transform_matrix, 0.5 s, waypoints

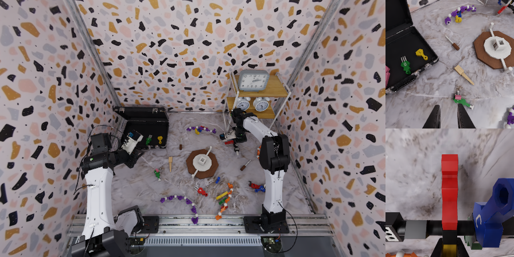R 451 -242 64, 15 -16 -98, 99 8 14, 11. L 257 289 238, 61 -45 -65, -60 -80 0, 21. Camera -129 62 879, 64 -2 -77, 0 -100 2
right matrix: -0.058 0.987 0.147 0.451 0.983 0.082 -0.164 -0.242 -0.174 0.135 -0.975 0.064; gripper: 0.011
left matrix: 0.517 -0.595 0.615 0.257 -0.386 -0.803 -0.453 0.289 0.764 -0.003 -0.646 0.238; gripper: 0.021

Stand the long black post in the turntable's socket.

right matrix: -0.054 0.984 0.172 0.452 0.985 0.081 -0.154 -0.242 -0.166 0.161 -0.973 0.084; gripper: 0.000
left matrix: 0.516 -0.597 0.615 0.256 -0.387 -0.802 -0.455 0.288 0.764 -0.003 -0.645 0.238; gripper: 0.020
